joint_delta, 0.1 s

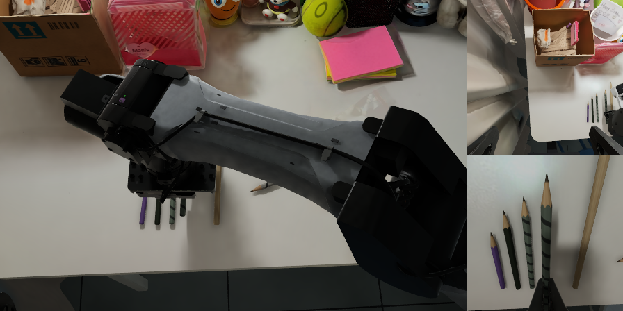R joints 64 137 119 -72 0 64, 207 108 40, 0 1 -100, -1 -100 -1, 6. L joints 13 76 98 -84 7 12, 273 352 308, 47 -2 -88, -2 -100 1, 94. Camera 0 -5 709, 35 6 -93, 2 -100 -6

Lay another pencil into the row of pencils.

R504515483519500505494 L500500500500500500501
